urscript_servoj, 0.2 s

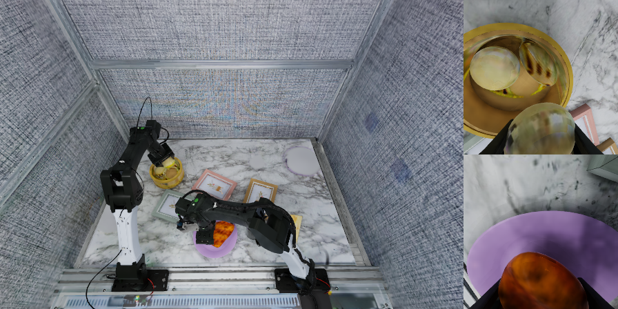R joints 66 121 95 -66 -1 -21, 161 56 47, -2 -3 -100, 100 -5 -2, 76. L joints -1 131 125 -73 9 -39, 490 275 120, 20 -16 -97, 58 -78 25, 53. Camera -129 -41 896, 65 0 -76, -1 -100 0
servoj([1.1521, 2.1154, 1.6601, -1.1485, -0.0108, -0.3727]) # right
rq_move(52) # right
servoj([-0.0119, 2.2863, 2.1813, -1.2693, 0.1521, -0.6745]) # left
rq_move(111) # left

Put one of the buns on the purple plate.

servoj([1.1532, 2.0586, 1.7385, -1.2524, -0.0070, -0.3715]) # right
rq_move(147) # right
servoj([-0.0010, 2.2966, 2.2330, -1.3573, 0.1537, -0.6638]) # left
rq_move(201) # left
